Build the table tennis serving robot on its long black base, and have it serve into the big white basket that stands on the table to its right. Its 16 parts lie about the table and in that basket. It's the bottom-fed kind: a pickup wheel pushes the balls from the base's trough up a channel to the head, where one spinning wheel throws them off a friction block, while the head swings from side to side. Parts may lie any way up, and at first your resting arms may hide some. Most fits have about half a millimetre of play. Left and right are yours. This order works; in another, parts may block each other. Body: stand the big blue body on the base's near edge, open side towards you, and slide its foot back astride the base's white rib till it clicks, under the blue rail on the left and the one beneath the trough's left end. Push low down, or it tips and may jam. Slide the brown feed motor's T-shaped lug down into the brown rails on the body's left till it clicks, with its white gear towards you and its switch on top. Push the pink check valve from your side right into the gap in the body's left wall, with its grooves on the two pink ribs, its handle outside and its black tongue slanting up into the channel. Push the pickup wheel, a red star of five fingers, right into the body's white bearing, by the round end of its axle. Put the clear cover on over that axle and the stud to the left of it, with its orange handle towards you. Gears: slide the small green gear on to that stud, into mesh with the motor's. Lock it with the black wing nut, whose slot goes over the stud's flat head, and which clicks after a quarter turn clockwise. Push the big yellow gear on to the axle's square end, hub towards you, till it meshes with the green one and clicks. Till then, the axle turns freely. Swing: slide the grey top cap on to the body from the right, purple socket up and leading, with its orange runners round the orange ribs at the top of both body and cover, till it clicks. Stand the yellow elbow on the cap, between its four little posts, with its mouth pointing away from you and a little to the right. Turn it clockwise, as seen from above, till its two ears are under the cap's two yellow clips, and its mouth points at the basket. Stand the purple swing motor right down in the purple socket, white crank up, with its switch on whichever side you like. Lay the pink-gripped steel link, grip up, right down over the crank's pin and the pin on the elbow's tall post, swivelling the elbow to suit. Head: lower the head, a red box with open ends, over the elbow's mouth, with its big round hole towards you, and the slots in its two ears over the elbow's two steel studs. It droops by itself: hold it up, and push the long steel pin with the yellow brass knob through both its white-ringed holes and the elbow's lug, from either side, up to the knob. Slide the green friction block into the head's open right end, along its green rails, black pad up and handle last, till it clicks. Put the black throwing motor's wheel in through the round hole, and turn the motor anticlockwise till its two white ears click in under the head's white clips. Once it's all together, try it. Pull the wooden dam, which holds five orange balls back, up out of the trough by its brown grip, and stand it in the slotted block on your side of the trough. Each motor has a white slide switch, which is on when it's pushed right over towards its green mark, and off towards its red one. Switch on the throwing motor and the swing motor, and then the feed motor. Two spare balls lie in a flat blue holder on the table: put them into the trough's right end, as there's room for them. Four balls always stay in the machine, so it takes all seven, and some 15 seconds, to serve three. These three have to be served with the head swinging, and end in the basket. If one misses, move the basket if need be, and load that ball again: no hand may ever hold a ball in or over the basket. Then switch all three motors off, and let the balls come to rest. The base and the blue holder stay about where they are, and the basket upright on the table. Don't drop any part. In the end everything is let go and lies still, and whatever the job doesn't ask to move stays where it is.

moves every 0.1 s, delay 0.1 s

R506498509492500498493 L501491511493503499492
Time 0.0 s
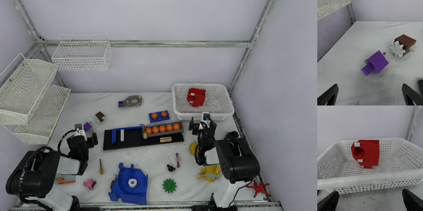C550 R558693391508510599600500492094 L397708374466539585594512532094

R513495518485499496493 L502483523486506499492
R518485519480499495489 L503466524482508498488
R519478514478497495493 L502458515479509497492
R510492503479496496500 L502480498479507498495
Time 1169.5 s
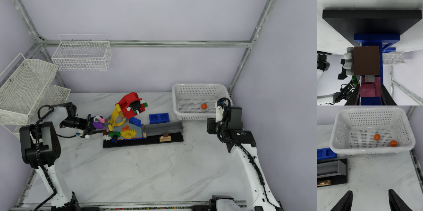C550 R564667367498566575600502502053 L429699374586551509490500600028

R504485494503497499500
R503486494503497499500
R501488496503497500500
R500489497503497500500
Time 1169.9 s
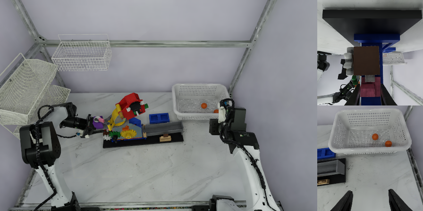C550 R566666366498565576600501502053 L429699374586551509490500600028

R498490498502497500500
R498491498502497500500
R498491498502498500500
R498491499502498500500
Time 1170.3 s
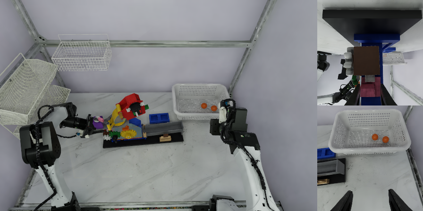C550 R566665366498565576600501502053 L429699374586551509490500600028

R498491499502498500500
R498491499
R498491499
R499491499
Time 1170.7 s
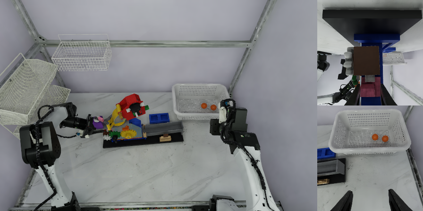C550 R566665366498565576600501502053 L429699374586551509490500600028

R499491499
R499491499
R499491499
R499491499
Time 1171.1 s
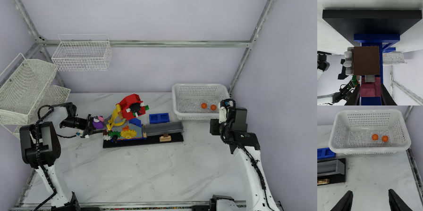C550 R566665366498565576600501502053 L429699374586551509490500600028

R499491499
R498491499
R498491499
R498491499
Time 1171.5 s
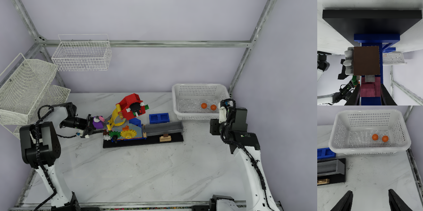C550 R566665366498565576600501502053 L429699374586551509490500600028

R498492498
R498492499
R498492499
R498492499
